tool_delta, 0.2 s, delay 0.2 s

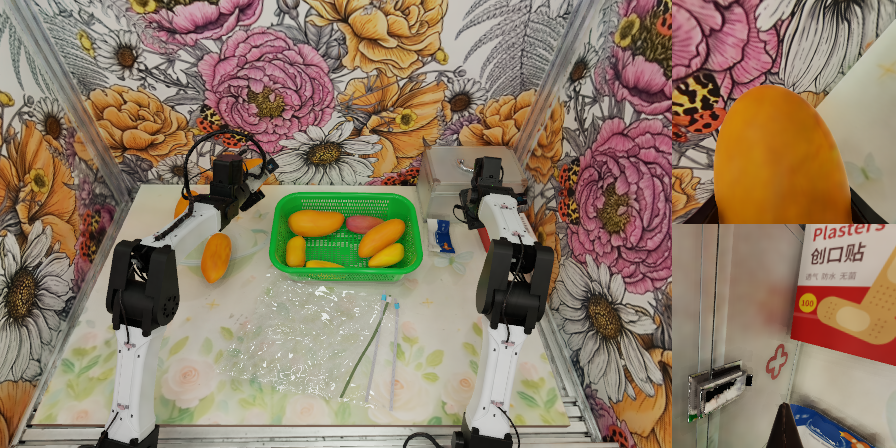R 373 779 719, 21 79 57, 18 55 -82, 0. L -230 730 781, 5 47 88, 59 70 -40, 66. Camera 878, 1 76 65, 100 -1 0

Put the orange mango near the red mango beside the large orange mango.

R500500500500500500500 L440511526483474471459
